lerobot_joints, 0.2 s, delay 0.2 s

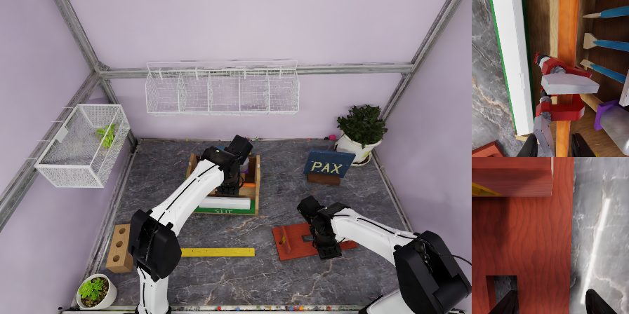R joints 27 93 52 -55 14 108, 230 -233 26, 3 -26 -97, -99 -16 1, 58. L joints -32 113 109 -68 -10 -118, 395 93 169, 35 -1 -94, 94 -4 35, 27. Camera -60 60 872, 64 1 -77, 0 -100 -2
{"right_j1.pos": 27.3, "right_j2.pos": 93.0, "right_j3.pos": 52.4, "right_j4.pos": -54.9, "right_j5.pos": 13.5, "right_j6.pos": 108.1, "right_grip.pos": 64, "left_j1.pos": -32.1, "left_j2.pos": 112.8, "left_j3.pos": 109.0, "left_j4.pos": -68.2, "left_j5.pos": -10.4, "left_j6.pos": -118.0, "left_grip.pos": 31}

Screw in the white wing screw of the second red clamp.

{"right_j1.pos": 27.3, "right_j2.pos": 94.9, "right_j3.pos": 51.9, "right_j4.pos": -51.9, "right_j5.pos": 13.6, "right_j6.pos": 108.2, "right_grip.pos": 65, "left_j1.pos": -31.7, "left_j2.pos": 112.7, "left_j3.pos": 107.3, "left_j4.pos": -68.2, "left_j5.pos": -9.3, "left_j6.pos": -118.0, "left_grip.pos": 31}
